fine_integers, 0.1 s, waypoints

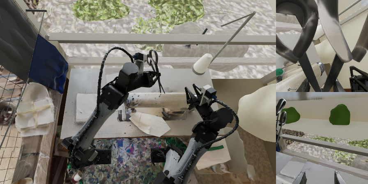R 290 -277 402, 92 38 -1, 38 -92 -3, 41. L 350 -116 417, 47 -81 -34, -39 -54 75, 34. Camera 21 3 1018, 38 -5 -93, -3 -100 4
29006,-27668,40151,-20152,-3710,-19735,4107,35007,-11576,41701,19940,-1241,7828,3416

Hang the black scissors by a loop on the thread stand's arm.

29506,-27968,41231,-18873,-4443,-20336,4220,36094,-16047,46691,18064,-2531,9444,0
